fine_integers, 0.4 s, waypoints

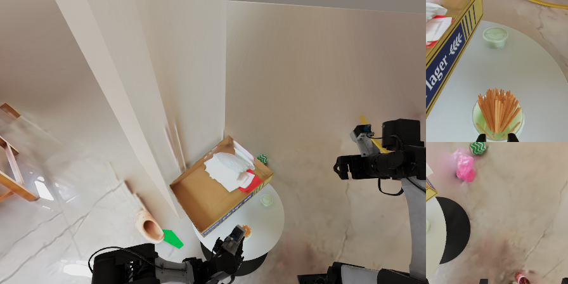R 276 -362 321, 51 -2 -86, -1 -100 2, 95. L 159 -14 75, 68 -60 -41, -66 -75 0, 18. Camera -71 68 894, 64 -1 -77, -5 -100 -3
27631,-36183,32067,30066,-13,8206,9460,15850,-1373,7503,22109,-8382,14251,1788

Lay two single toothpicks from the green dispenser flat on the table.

27629,-36181,32067,30067,-13,8205,9460,16677,-2419,7331,22309,-8203,14240,1739
